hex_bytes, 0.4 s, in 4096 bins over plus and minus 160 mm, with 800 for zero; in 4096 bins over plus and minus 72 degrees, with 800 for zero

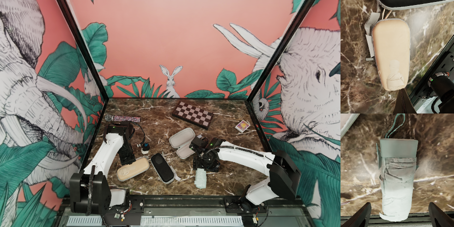R 192 825 288, 1 100 -1, 99 -1 -11, 80. L -196 777 302, 6 99 -13, 40 -14 -90, 0. Camera 894, 1 78 63, 100 -2 0

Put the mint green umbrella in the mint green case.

7EF7FD8EA801801800260800800800800800800FFF
